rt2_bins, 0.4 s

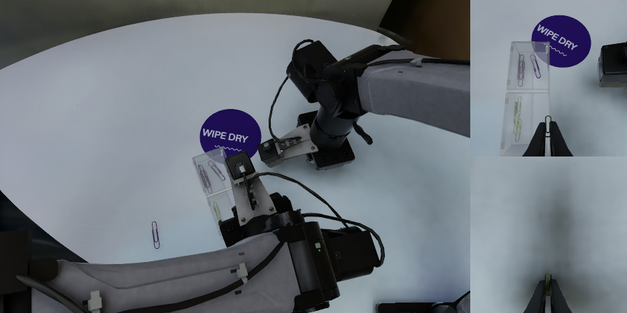R 288 -140 14, -4 -1 -100, 97 24 -4, 7. L 183 -6 75, 61 20 -77, 35 -93 4, 7. Camera 60 13 599, 37 0 -93, 0 -100 0

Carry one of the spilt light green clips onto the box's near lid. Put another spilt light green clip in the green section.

0 128 128 128 127 127 128 245 128 128 126 127 129 128 177
